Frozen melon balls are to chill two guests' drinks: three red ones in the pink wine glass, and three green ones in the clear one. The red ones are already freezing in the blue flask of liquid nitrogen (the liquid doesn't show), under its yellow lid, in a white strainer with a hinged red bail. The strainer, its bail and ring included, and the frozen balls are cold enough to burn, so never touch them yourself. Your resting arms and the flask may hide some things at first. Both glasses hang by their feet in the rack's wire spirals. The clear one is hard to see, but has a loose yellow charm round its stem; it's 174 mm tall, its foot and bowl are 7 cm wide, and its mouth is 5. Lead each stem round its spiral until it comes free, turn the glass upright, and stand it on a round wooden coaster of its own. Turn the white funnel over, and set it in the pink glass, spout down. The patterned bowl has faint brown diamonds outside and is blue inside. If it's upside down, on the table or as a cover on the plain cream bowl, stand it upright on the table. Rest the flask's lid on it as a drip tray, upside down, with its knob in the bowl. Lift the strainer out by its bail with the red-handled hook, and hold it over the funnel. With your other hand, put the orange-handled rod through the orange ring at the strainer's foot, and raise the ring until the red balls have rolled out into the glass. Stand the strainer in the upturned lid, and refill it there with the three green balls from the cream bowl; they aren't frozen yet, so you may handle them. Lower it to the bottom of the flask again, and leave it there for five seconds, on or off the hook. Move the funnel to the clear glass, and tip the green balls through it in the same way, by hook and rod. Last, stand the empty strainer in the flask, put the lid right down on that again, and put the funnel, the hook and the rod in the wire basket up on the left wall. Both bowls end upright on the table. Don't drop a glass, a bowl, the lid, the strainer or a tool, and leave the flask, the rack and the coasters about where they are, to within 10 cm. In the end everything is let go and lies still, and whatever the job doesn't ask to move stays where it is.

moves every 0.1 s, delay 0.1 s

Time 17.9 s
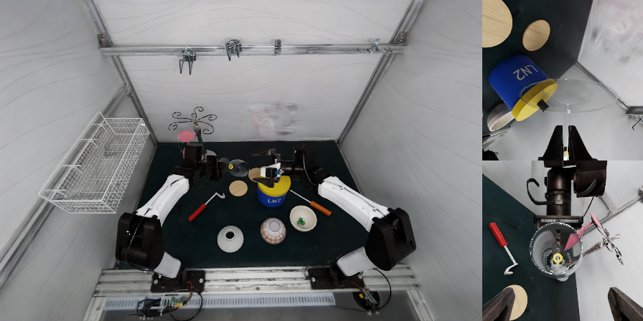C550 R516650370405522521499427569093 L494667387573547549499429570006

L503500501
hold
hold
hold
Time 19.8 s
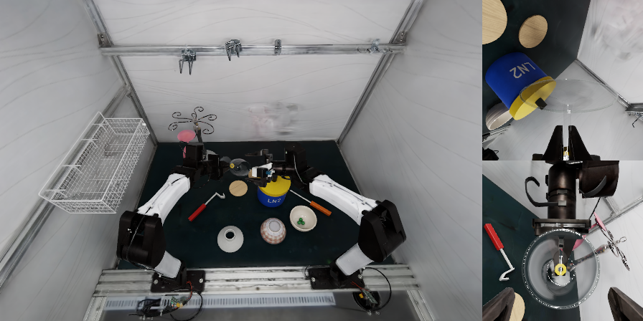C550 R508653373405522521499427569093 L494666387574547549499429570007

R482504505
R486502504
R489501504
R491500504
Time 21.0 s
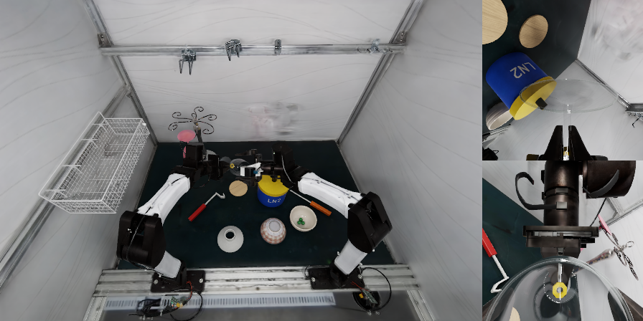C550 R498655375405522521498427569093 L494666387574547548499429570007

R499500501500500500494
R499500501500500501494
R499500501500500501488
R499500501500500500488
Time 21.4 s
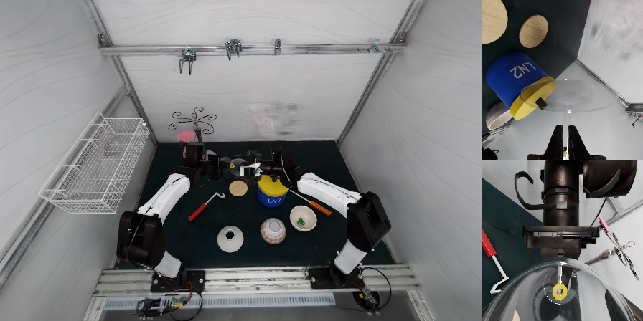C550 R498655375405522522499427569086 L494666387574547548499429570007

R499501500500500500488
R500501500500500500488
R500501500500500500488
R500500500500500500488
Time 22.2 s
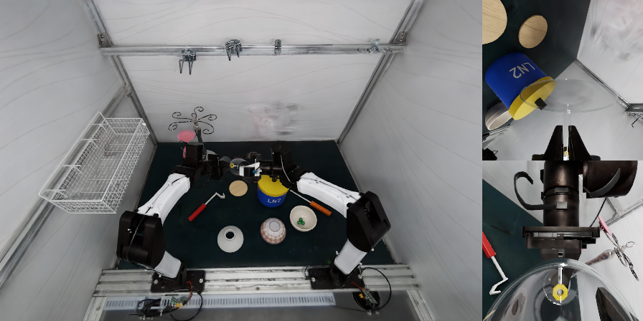C550 R498655375405522522499427569070 L494666387574547549499429570007

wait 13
L500501499500500500525
L500501499500500500525
L500501499500500500520
hold
R501498499
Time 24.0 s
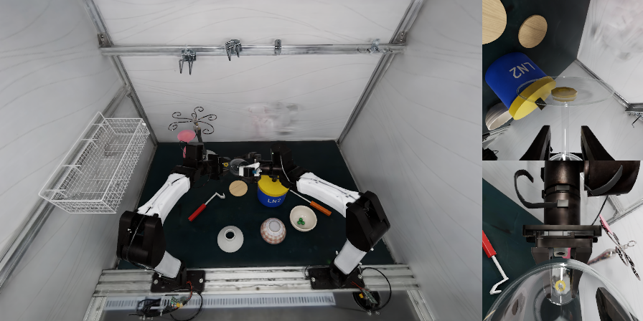C550 R498656375405522522499428569070 L494666387574547549499428570031

R501498499
R501498499 L500501500500500500509
R501498499 L500500500500500500509
R501498499 L500499500500500500505
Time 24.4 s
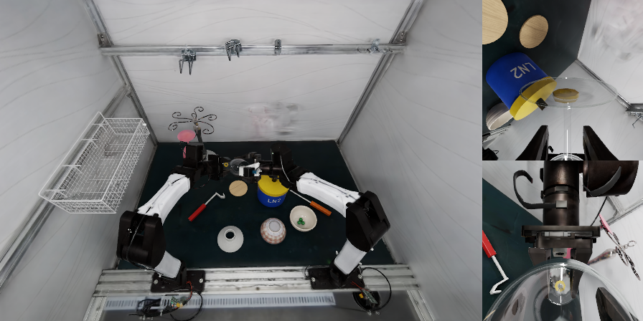C550 R498656375405522522499428569070 L494667387574547549499429570039

R501498499
R501498499
hold
L491494494
L481488487
L469480479501500501500
L460474474503500502500
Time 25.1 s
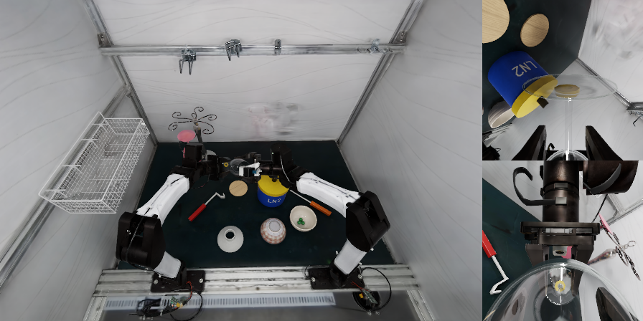C550 R498656375405522522499428569070 L491664385574546548500428570039

R499502504495502499500 L456481478509498511500
R497506509490505497500 L456492484514497519500
R494513517482509495500 L462500495520497526500
R491518525475513493500 L464505504525496529500
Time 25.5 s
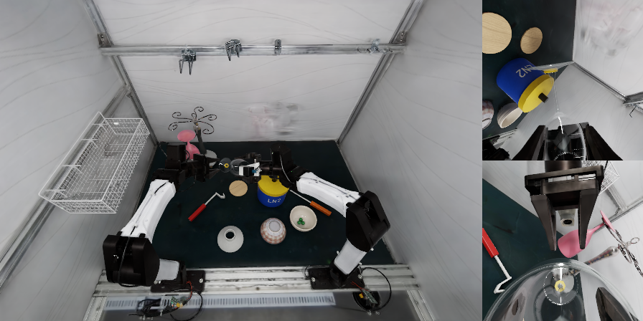C550 R498656376406525523500432574070 L479657380568547557507419558039

R490529528470516491500 L466507509527495531500
R492539527466518488500 L466504513530494532500
R495543524465519487500 L466498515532494533500
R497543522466520487500 L465493517533493532500
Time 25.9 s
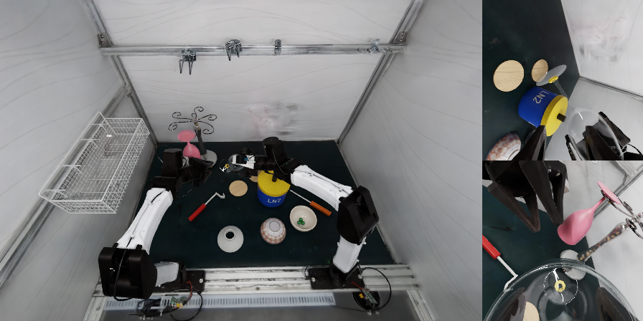C550 R495661385412539528508454588070 L472662380553549569531413538039

R501543519467521487500 L466490517534493532505
R503544516467522486500 L466489518534493532505
R506544513468523485500 L465487518534494532500
R508545510468524485500 L465484518535494531500
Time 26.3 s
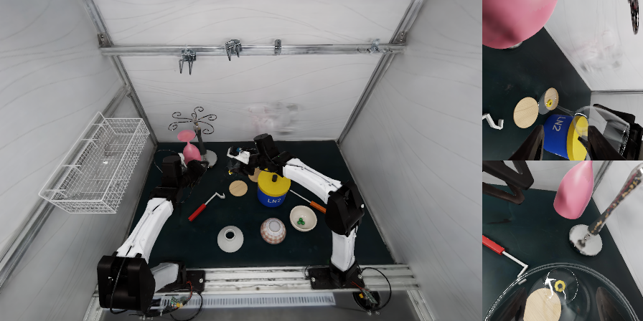C550 R495670391423556531523479595070 L465664383539541582555418515043

R509542505473522486500 L465482517536494532500
R510538503476519487500 L466480515537494532500
R508530500484513490500 L467477515538494532500
R505521500490508493500 L467474514539494532500
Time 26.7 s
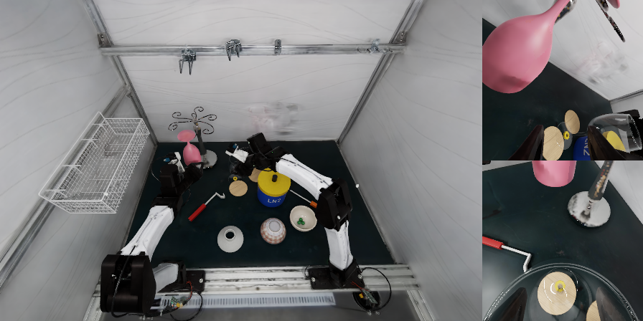C550 R497678393436570530539496592070 L458666386529526592576435494043

R503515499494504496500 L468474514539494532505
R500511500496502497500 L468476513538494533505
R499509500497501498500 L469476512538494533500
R498509501498500498500 L471473509539495533500
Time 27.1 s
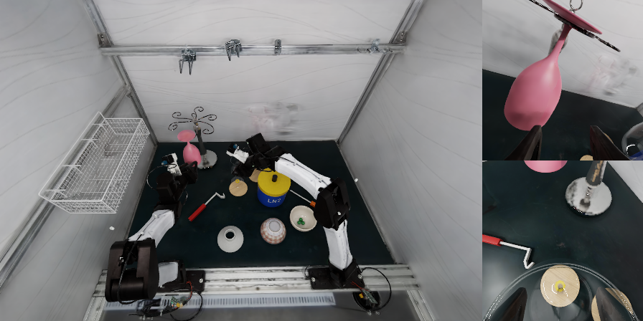C550 R498680392438573530542499591070 L450667390522508597590460483048

R498508501 L477472506536496529500
R498507500 L481471502533497526500
R499503500 L489471498525498518500
L494474495518499512500
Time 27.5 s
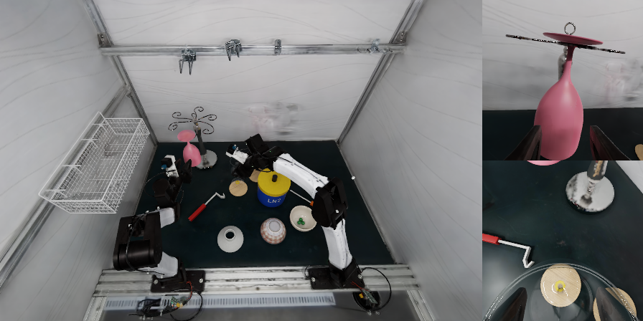C550 R498682392440575528542500591070 L442665394520485597597492478048

R500498501 L497480495512499507500
L496488497507499504500
L494495499504498502500
L494498500
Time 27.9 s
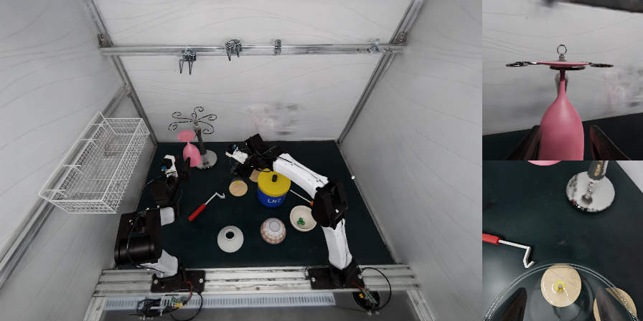C550 R497682392440574528542500591070 L443660393522477595597500477048

L494500500
L496501500
L497502501
L499502501
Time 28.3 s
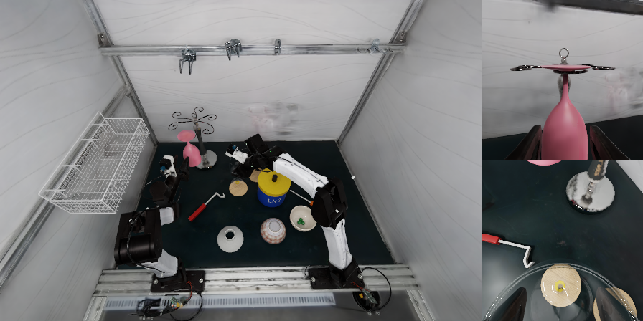C550 R497682392440574528542500591070 L442659393521475595598501478048

L499502501
hold
hold
R501512500501500501490 L504499507499498499495
R502524500503500501490 L508497514499497499495
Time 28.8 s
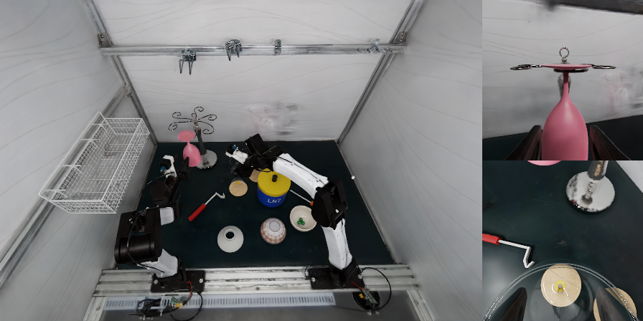C550 R497682392439574529542500591070 L442660393521476595598500479046

R505522500 L509495520499495499489
R506507501503501501490 L510493525499494500492
R502485505506501503490 L505494518499494500500
R501483504506501503490 L501497512499495500500
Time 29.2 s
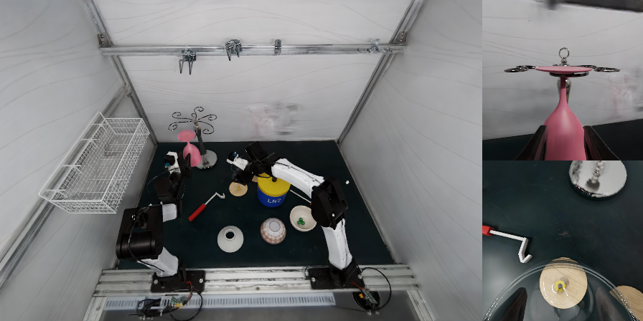C550 R498692391440575527542500591070 L445658398517476595598500482036

R502486501504500502490 L499499506499497500500
R504486500503500502490 L500498505
R503490500503500501490 L502497504
R503496499 L502497504
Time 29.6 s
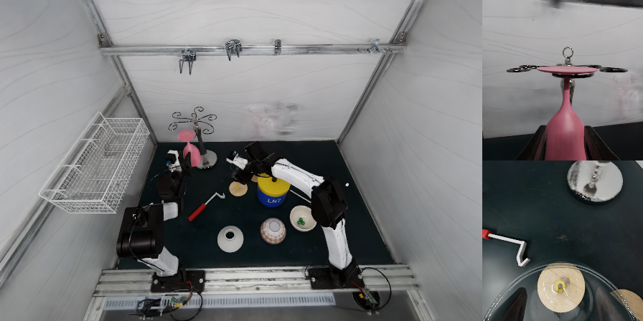C550 R498692392440575528542500591070 L444659399515477596599500485036

R502506499501500500490 L503496508
R502515500 L504496511
R502519500499500499490 L504496517
R503525499498500498490 L504496520
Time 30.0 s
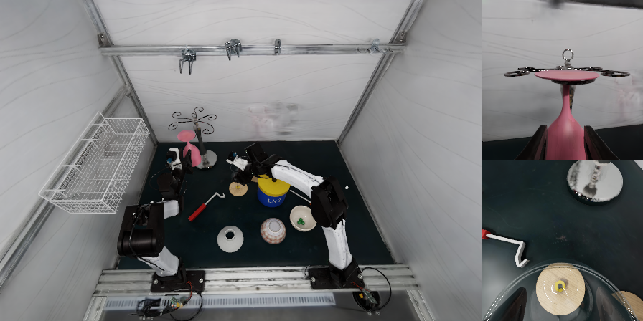C550 R497693392439573529542499591070 L445657402515476596599500485036

R504513498499501498490 L504496523
R504501497500501499490 L504496523
R505501497500501499518 L504497520
R506502498500501499518 L503497516
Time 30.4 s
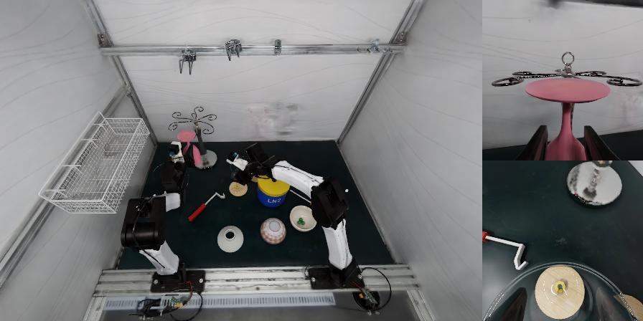C550 R497693392438572530542498591071 L446656409515476596599500485036

R506502498500501499519 L502499509
R505499498500501499507 L501501505
R505498498 L501502502
R505498498 L501502501
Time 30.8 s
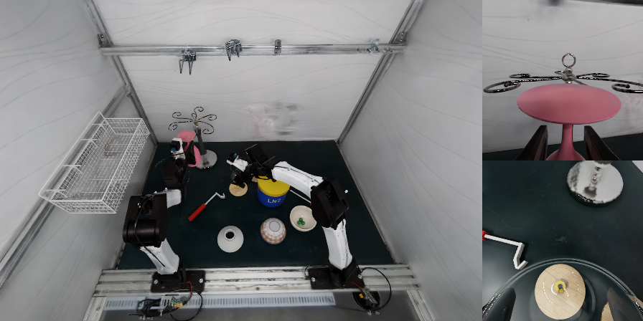C550 R497694392438573530542498591092 L446655412514477596599500485036

R504498498
R503497499
R508495494498500499500 L501499500500501500464
R513494489496499498500 L501499500500500500464
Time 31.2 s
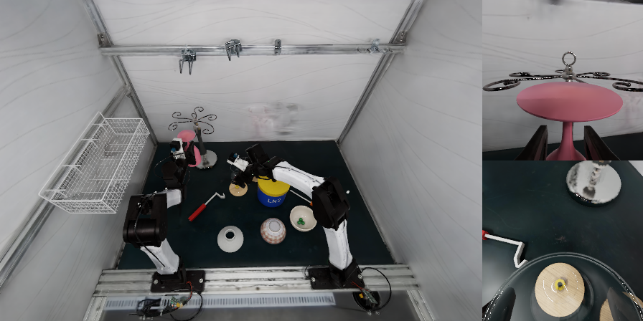C550 R498693392438572531542498591092 L446655412514477596599500485016

R520487486496499498500 L501496501501500500484
R523481486497498499500 L500495502501500499493
R518485487497498499500 L500493501502500500493
R515488487497497500500 L500493501502500500493
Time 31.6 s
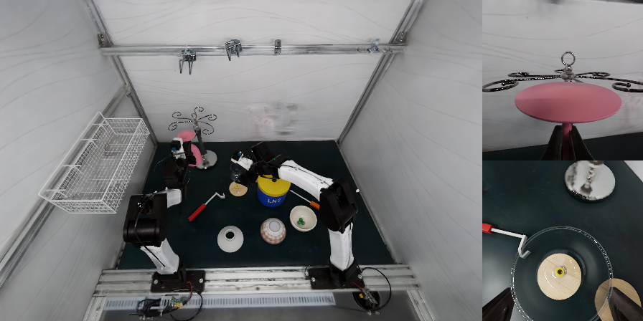C550 R505686390439573531543497590092 L446655412515477596599500485007

R512493487496497499500 L500493499
R511497486496497499500 L500493499
R510497489496498499500 L500493499
R508497490496498500500 L500493499
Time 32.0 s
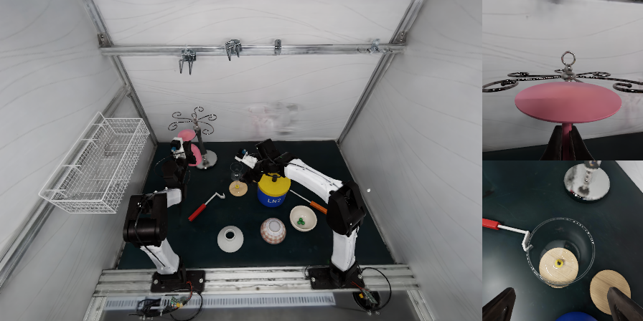C550 R508682387439573531542497591092 L446655413515477596599500485007

R505499492497498500500 L500494499
R504500494497498500500 L500494499
R503500495 L500495499
R503498496498499500500 L500495499
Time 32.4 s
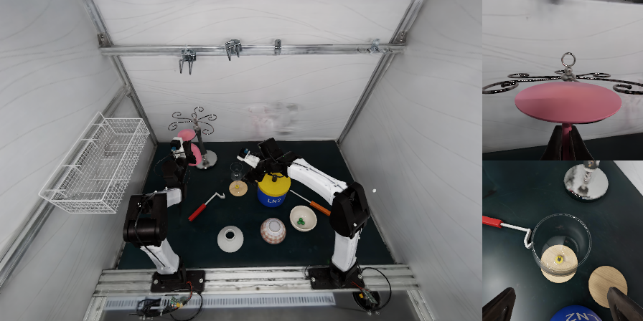C550 R510680387439573531542497591092 L446655413515477596599500485007

R503495496499500501500 L500496499
R502493497 L500496499
R502496497 L500497499
L500497499
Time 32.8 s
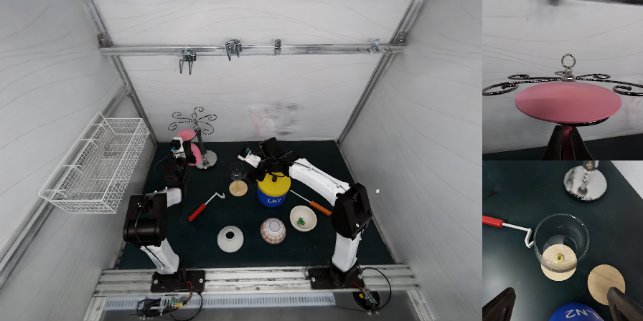C550 R511678386439572532543496590092 L446654413515476596599500485007

R500504499 L500498499
R500505499
R500505499
R500505498
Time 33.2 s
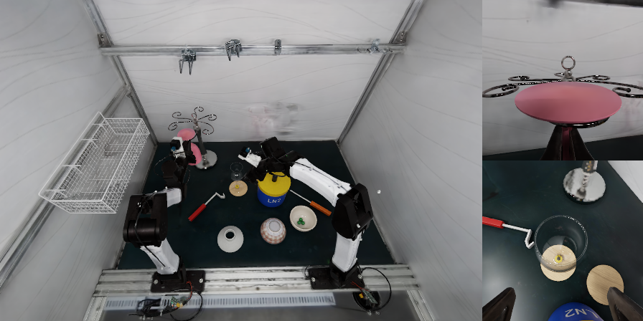C550 R511678386439572532543496590092 L446654412515476596599500485007

R500504498
R499504498
R499504499
R499503500
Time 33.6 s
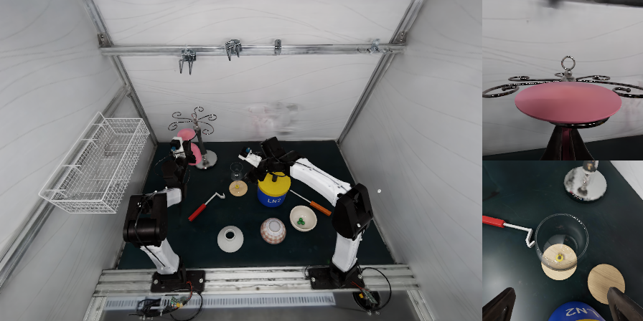C550 R511678386439573531542497591092 L446654412515476596599500485007

R499503500
R499503501
R499503501
R499503501
R499502501
R499503501
R499502501
R500502501
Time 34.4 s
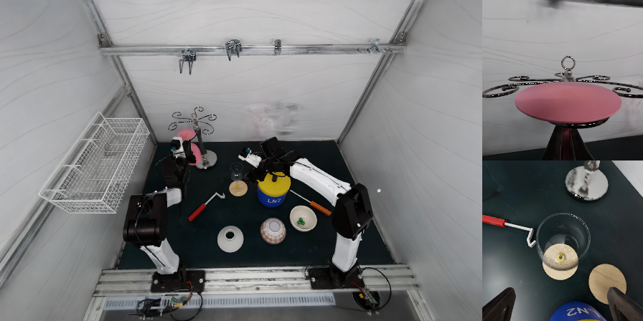C550 R511678385439573530542498591092 L446654412515476596599500485007

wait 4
L497499501
L494499502501499500493
L494499502
L495499502
L496499502
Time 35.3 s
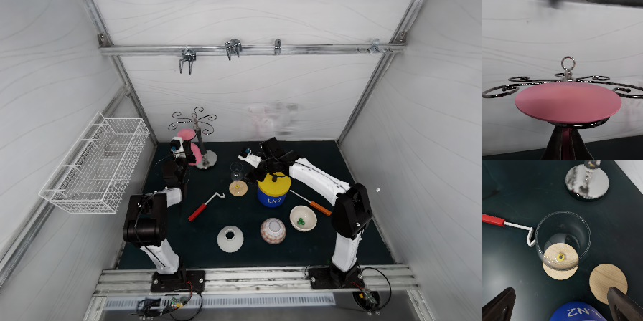C550 R511679386439573530542498591092 L446654412515475596599501485007

L496499502
L496499502
L496499502
L496500502
L496501502
L503500494500501500493
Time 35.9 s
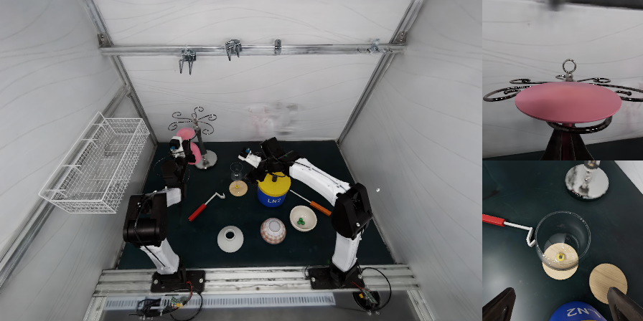C550 R511679386439573530542498591092 L446653413514474596599501485007

L511499486
L515500484499503500493
L516499484499503500493
L518498492500504500493
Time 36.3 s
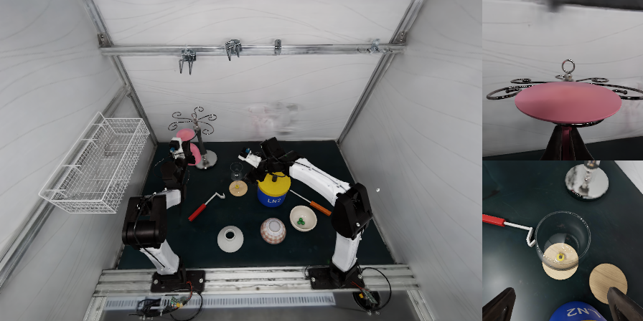C550 R511679386439573530542498591092 L447652410515474595599501485007

L517502498499504499493
L515508502498504499493
L514510505497503500493
L513510508498503500493
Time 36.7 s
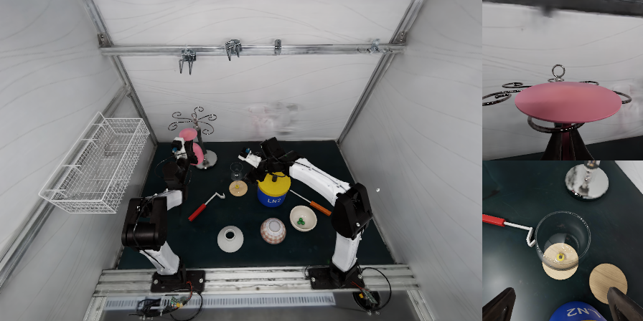C550 R511679386439573530542498591092 L450651410518473595598501482007

L513508509498503500493
L512507510498503500493
L511505509
L509505510
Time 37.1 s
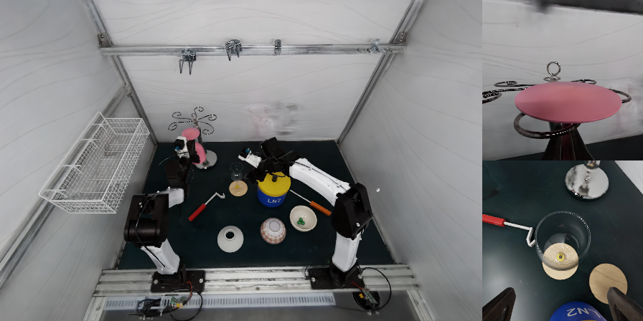C550 R511679386439573530542498591092 L452651412519473594598501481007

L508507511
L505508512498501500493
L502509513
L499510514498500500493
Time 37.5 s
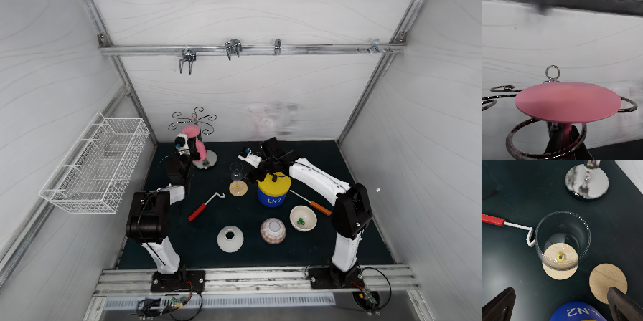C550 R511679386439573530542498591092 L452651416519472594598501480007

L496509515
L494508514499499500493
L490507513499498500493
L485507509499497499493
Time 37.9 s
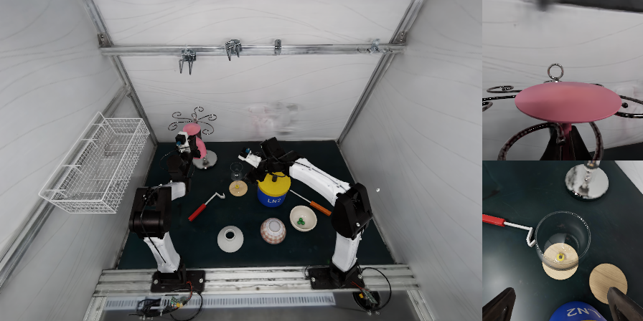C550 R511679386439573530542498591092 L451652420518472594598501482007

L482506506498496499493
L481501497499496500493
L482497491500496500493
L483498488499496500493
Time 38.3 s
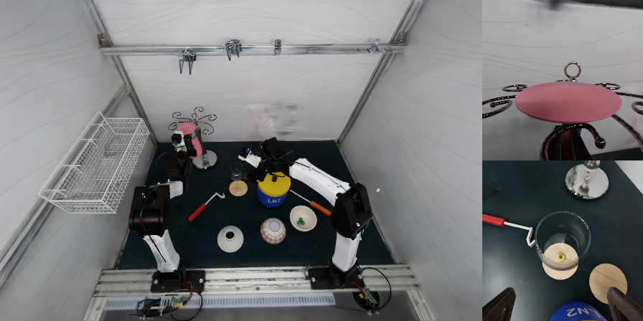C550 R511679386439573530542498591092 L444652421514472595599501486007

L484498485499496500493
L486498481499497500493
L487500480498497499493
L489502479498497499493
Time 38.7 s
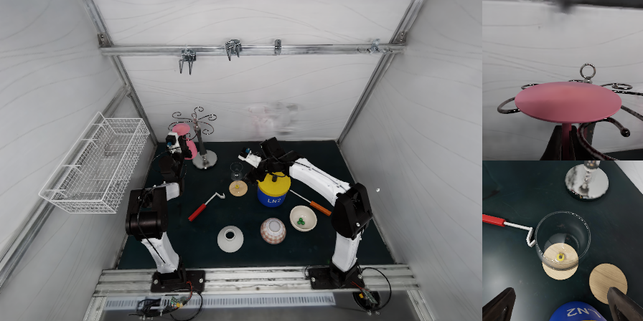C550 R511679386439573530542498591092 L439652417509472596600501490007

L490502480498497499493
L493502484
L495502485
L497503486498499500493
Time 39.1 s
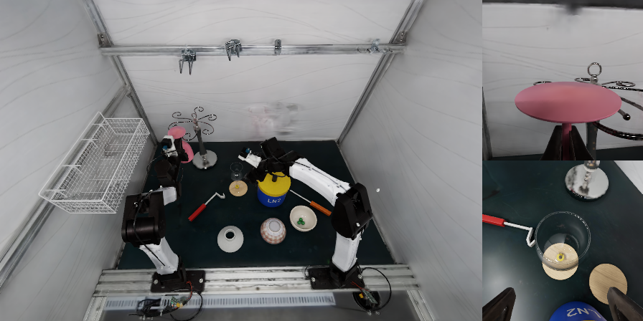C550 R511679386439573530542498591092 L436651413507473596600501493007

L497503486
L498502488
L499504494
L500507499
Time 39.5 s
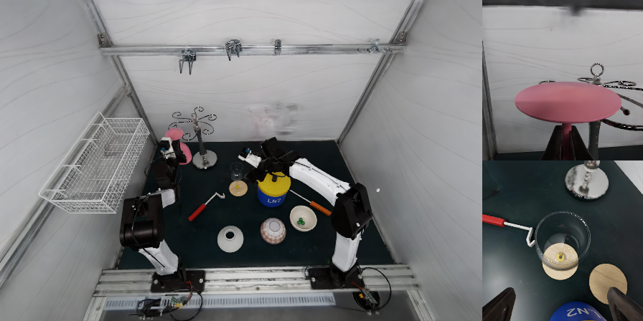C550 R511679386439573530542498591092 L434651410506473596600501494007

L501509502497500499493
L501509502
L501509502
L501509502
L502509502
L502508502
L502508502
L501507501
L500505500
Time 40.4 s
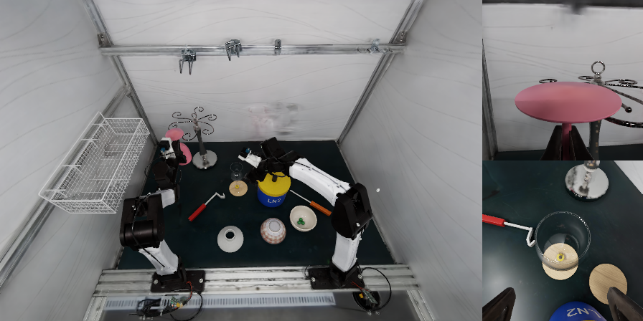C550 R511679386439573530542498591092 L434652411506474596600501494007

L500504500
L500502500
hold
hold
